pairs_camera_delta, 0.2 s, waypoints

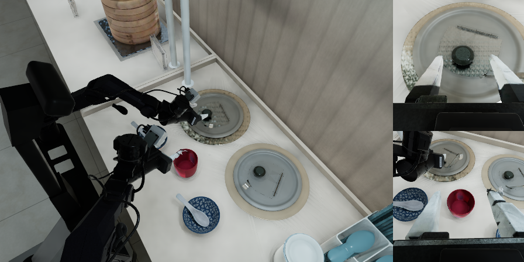R -74 49 811, 57 -33 75, 78 51 -37, 62. L 16 -83 1096, 70 -19 69, 62 64 -45, 63. Camera 920, -1 -57 -82

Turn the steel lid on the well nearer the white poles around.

R: position x=+0 y=+0 z=+0 rotation rx=+0.7 ry=+0.2 rz=+0.0 grip=+1 | L: position x=+13 y=+4 z=+26 rotation rx=-0.1 ry=+0.4 rz=+0.3 grip=+1
